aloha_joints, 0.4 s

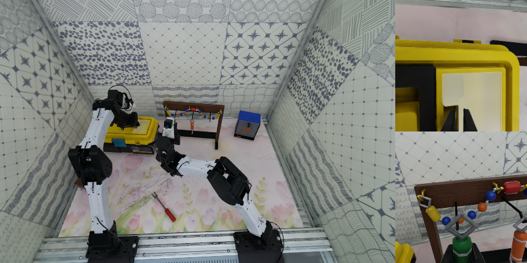R joints 53 127 93 41 65 -2, 458 55 262, 98 -20 4, -20 -98 -7, 15. L joints 1 130 135 -70 16 -1, 533 265 190, 39 -28 -88, -9 -96 27, 9. Camera -97 -28 876, 64 -4 -77, -4 -100 2
[0.010, 2.275, 2.357, -1.219, 0.272, -0.024, 0.10, 0.921, 2.225, 1.618, 0.718, 1.135, -0.030, 0.18]

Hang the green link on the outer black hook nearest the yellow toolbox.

[-0.015, 2.261, 2.345, -1.227, 0.241, -0.040, 0.10, 0.911, 2.262, 1.624, 0.689, 1.125, -0.037, 0.00]
